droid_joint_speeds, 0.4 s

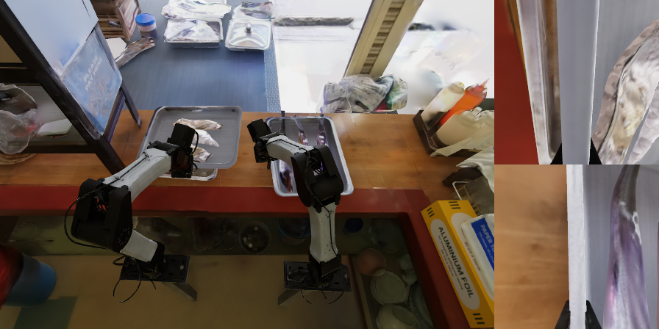R joints 27 120 82 -30 24 13, 448 -108 36, 49 -20 -85, 9 -96 27, 12. L joints -14 85 56 -37 -9 -105, 334 203 98, 43 5 -90, 90 2 43, 11. Camera -165 -19 898, 54 0 -84, 5 -100 3

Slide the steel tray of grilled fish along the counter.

[0.00, -0.01, -0.02, 0.02, 0.00, -0.01, 1.00, 0.00, -0.01, -0.01, 0.01, 0.03, 0.00, 1.00]
